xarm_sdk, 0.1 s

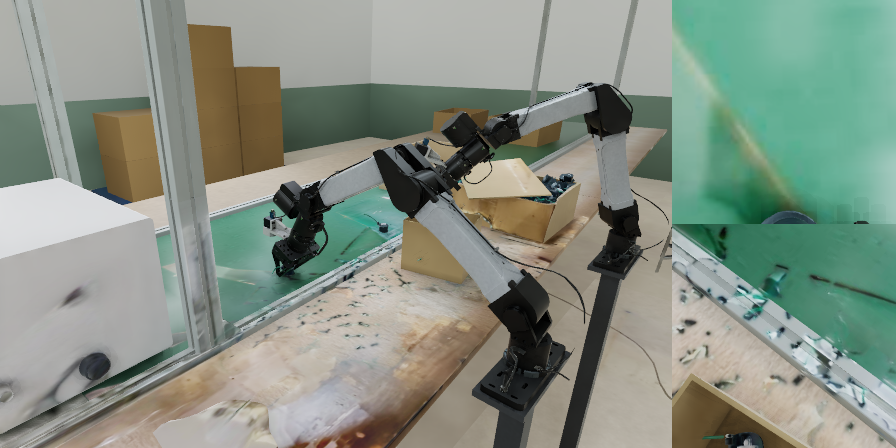R 397 40 180, 53 48 -70, 67 -74 1, 75. L 590 340 15, 48 2 -88, 5 -100 0, 50. Camera -184 967 513, 65 -67 -36, -72 -69 0
right.set_servo_cartesian([397.4, 39.6, 180.3, 178.9, -45.7, 43.2])
right.set_gripper_position(672)
left.set_servo_cartesian([589.9, 340.4, 15.4, -180.0, -28.6, 2.9])
left.set_gripper_position(452)

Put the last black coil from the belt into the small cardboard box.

right.set_servo_cartesian([456.6, -4.8, 176.4, 181.6, -39.4, 34.3])
right.set_gripper_position(683)
left.set_servo_cartesian([587.1, 340.7, 10.4, -180.1, -27.5, 3.1])
left.set_gripper_position(343)
